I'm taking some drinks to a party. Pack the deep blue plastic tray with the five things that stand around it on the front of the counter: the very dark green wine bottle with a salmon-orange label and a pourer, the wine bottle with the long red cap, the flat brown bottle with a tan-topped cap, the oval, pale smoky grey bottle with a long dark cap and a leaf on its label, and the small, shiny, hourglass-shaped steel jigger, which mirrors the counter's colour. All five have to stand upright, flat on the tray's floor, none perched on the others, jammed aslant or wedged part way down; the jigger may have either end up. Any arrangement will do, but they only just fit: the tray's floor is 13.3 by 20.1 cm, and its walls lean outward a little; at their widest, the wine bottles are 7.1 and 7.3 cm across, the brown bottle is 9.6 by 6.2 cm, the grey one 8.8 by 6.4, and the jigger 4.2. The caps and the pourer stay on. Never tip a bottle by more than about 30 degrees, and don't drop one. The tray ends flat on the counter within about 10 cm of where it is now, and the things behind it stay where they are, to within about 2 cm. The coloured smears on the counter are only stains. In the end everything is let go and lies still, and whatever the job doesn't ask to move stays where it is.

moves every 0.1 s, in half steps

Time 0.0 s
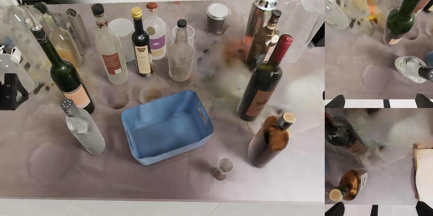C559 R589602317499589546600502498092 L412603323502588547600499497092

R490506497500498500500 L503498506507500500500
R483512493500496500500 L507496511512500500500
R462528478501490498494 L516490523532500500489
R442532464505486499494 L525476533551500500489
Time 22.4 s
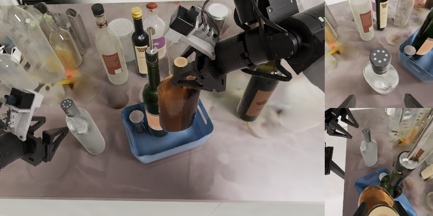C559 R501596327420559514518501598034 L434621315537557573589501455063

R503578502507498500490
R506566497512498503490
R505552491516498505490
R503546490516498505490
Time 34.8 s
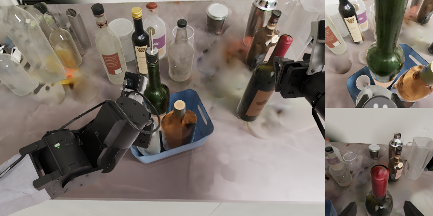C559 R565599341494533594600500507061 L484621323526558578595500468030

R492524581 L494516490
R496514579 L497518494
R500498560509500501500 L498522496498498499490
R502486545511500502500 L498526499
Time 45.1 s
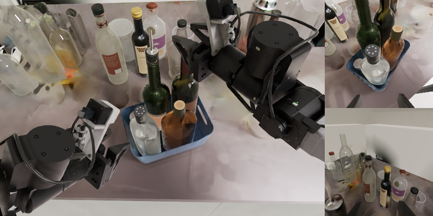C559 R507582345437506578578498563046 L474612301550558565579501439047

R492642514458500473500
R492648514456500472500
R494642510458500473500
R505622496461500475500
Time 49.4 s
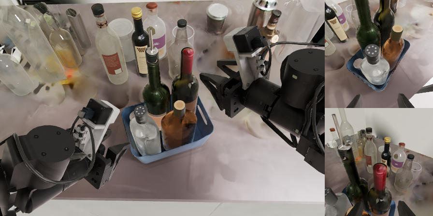C559 R520593329439527575578500563046 L474612301550558565579501439047

hold
hold
hold
hold
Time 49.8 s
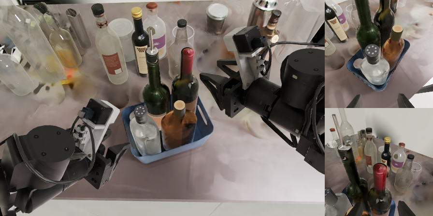C559 R520593329439527575578500563046 L474612301550558565579501439047

hold
hold
hold
hold
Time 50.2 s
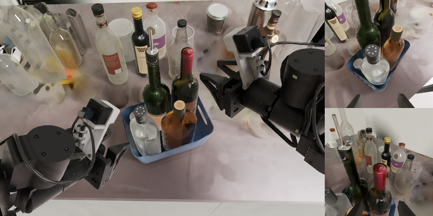C559 R520593329439527575578500563046 L474612301550558565579501439047

done
